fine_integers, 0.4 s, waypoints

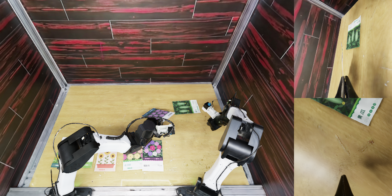R 355 -423 63, 34 26 -91, 51 -86 -5, 0. L 338 -141 141, 77 -57 -30, -48 -20 -85, 4. Camera -115 -64 883, 63 0 -77, -1 -100 -1
35472,-42265,6332,-28146,-7599,-5976,0,33794,-14114,14072,-15000,17887,-16625,358

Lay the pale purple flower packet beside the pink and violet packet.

36804,-42560,8093,-27937,-7985,-7226,30,33938,-9869,15835,-17676,15294,-15913,0
